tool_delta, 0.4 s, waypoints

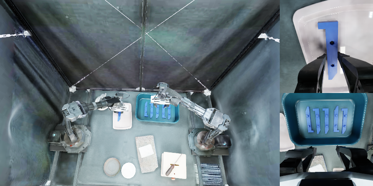R 164 1030 408, 1 100 -1, 100 -1 -9, 46. L -139 1238 436, 0 100 -1, 100 0 -5, 19. Camera 1258, 2 89 45, 100 -2 0

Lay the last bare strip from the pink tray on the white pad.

R500500500500500500501 L498500479500500500481
